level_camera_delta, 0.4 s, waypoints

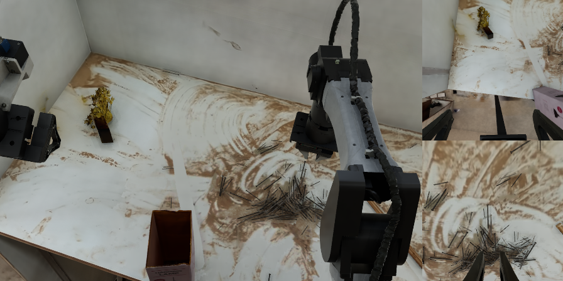R 201 739 496, 2 100 8, 95 0 -31, 19. L -266 511 374, 10 88 46, 98 0 -20, 93. Camera 823, 0 81 58, 100 0 0

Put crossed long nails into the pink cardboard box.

R495556502491502502499
